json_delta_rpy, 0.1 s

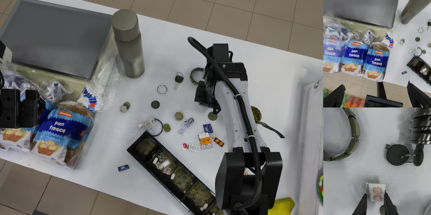R 504 -52 18, 15 2 -99, 5 -100 -1, 23. L 254 323 309, 42 9 -90, 25 -97 2, 92. Camera 153 -4 782, 35 11 -93, 30 -96 0

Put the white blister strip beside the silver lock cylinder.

{"right": {"grip": 0.21}}
